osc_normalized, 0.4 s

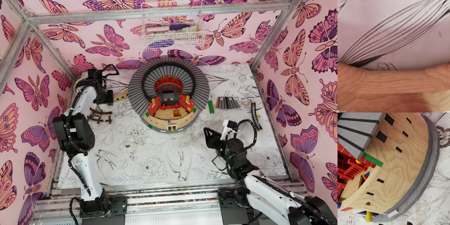R 287 -180 122, 86 38 -35, 3 -71 -70, 19. L 528 326 46, 28 1 -96, 3 -100 0, 38. Camera 25 7 869, 44 -2 -90, -6 -100 -1

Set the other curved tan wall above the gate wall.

[0.000, 0.000, 0.000, 0.000, 0.000, 0.000, 0.56, 0.002, 0.003, -0.015, -0.003, 0.007, -0.001, 0.16]
